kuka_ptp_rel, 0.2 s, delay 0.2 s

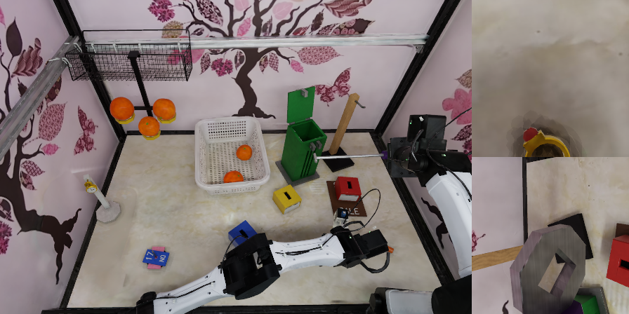R joints -7 75 77 -46 10 83, 359 -373 292, 69 -25 -68, -71 -3 -71, 24. L joints -76 151 133 -52 -25 -59, 212 -237 27, 51 -18 -84, -24 -97 6, 45. Camera -139 77 873, 65 -1 -76, -2 -100 -1

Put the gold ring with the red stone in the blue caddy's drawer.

R: GRIP(0.0)
L: PTP_REL {A1 0.02, A2 0.14, A3 -0.05, A4 0.11, A5 0.01, A6 0.01}
L: GRIP(46.1)
